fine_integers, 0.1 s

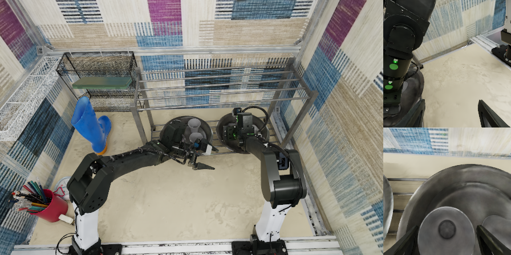R 501 -270 104, 75 7 -66, 9 -100 -1, 78. L 288 -149 195, -19 -94 -28, -93 27 -27, 68. Camera -111 -64 885, 63 0 -78, -2 -100 -1
50059,-27012,10382,-28180,-1223,-12824,7847,28809,-14880,19461,10408,-17223,11139,6823

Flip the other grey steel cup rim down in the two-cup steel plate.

50538,-26813,10987,-28116,-1041,-13157,7874,28805,-14877,19454,10404,-17219,11147,6822
